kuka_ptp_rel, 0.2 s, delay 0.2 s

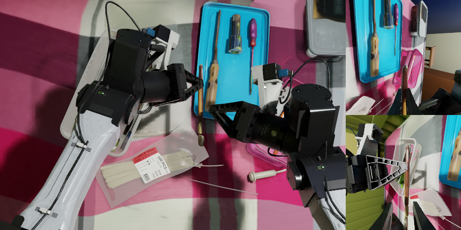R joints 9 81 55 -19 -44 37, 339 -59 182, 39 76 -52, 4 -57 -82, 32. L joints -17 106 79 -26 44 -39, 398 -17 157, 20 -79 -57, 1 -58 81, 8. Camera 227 27 861, 15 0 -99, 2 -100 0

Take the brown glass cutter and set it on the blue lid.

R: PTP_REL {A1 1.43, A2 1.37, A3 0.03, A4 2.37, A5 0.80, A6 1.31}
R: GRIP(31.6)
L: GRIP(0.0)
